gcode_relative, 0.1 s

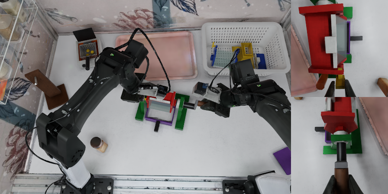R 280 -139 162, 14 60 -79, 97 -23 -1, 21. L 306 88 181, -1 -22 -97, -97 24 -4, 14. Camera -11 7 905, 40 8 -91, 2 -100 -8

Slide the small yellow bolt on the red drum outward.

T1 G91 G1 X0.5 Y-0.1 Z0.1 A0.0 B0.0 C0.0 S0.0
T2 G91 G1 X0.0 Y0.0 Z0.0 A0.0 B0.0 C0.0 S8.4
